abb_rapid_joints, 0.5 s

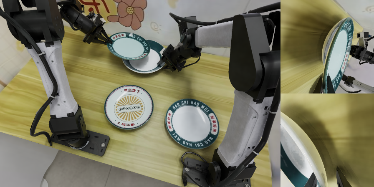R joints 23 119 78 -28 -26 43, 391 15 21, 14 53 -84, -23 -81 -55, 30. L joints 22 126 101 -81 46 12, 389 254 99, 10 -73 -67, 24 -64 73, 6. Camera -79 -13 551, 49 14 -86, 26 -97 0
T_ROB_R: MoveAbsJ [22.7,119.0,77.8,-27.8,-25.6,43.3], vmax, fine, tool0;
T_ROB_R: g_MoveTo 30.4;
T_ROB_L: MoveAbsJ [21.8,125.7,101.5,-81.2,46.5,11.8], vmax, fine, tool0;
T_ROB_L: g_MoveTo 6.5;

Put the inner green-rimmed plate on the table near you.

T_ROB_R: MoveAbsJ [22.6,119.2,77.6,-27.8,-25.5,43.2], vmax, fine, tool0;
T_ROB_R: g_MoveTo 29.4;
T_ROB_L: MoveAbsJ [22.4,126.7,105.3,-83.5,53.8,16.7], vmax, fine, tool0;
T_ROB_L: g_MoveTo 0.0;
